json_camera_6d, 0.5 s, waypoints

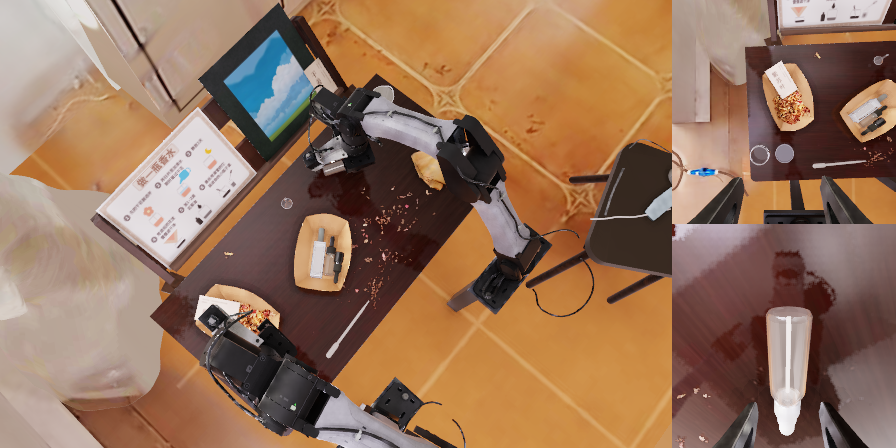R 39 -150 1292, -1 26 96, -33 -91 25, 49. L -141 203 908, -33 -5 94, 68 -71 20, 59. Camera 1230, 0 -27 -96
{"right": {"position": [0.039, -0.150, 1.292], "rotation": [-0.944, 0.316, -0.092, -0.330, -0.911, 0.248], "gripper": 0.049}, "left": {"position": [-0.141, 0.203, 0.908], "rotation": [-0.657, -0.704, -0.271, 0.677, -0.709, 0.200], "gripper": 0.059}}

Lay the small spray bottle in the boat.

{"right": {"position": [0.039, -0.149, 1.299], "rotation": [-0.946, 0.310, -0.090, -0.323, -0.912, 0.253], "gripper": 0.048}, "left": {"position": [-0.141, 0.203, 0.908], "rotation": [-0.657, -0.704, -0.271, 0.677, -0.709, 0.200], "gripper": 0.060}}
